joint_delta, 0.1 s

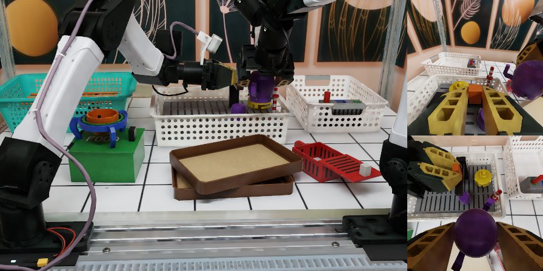R joints 39 88 68 -36 22 31, 348 -116 162, 64 1 -77, 0 -100 -2, 62. L joints -25 137 94 33 64 5, 462 -75 148, 1 -100 -8, -100 -2 7, 18. Camera -572 51 403, 93 -4 -37, -4 -100 0

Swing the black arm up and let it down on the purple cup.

R500500500500500500486 L511497538443528352495
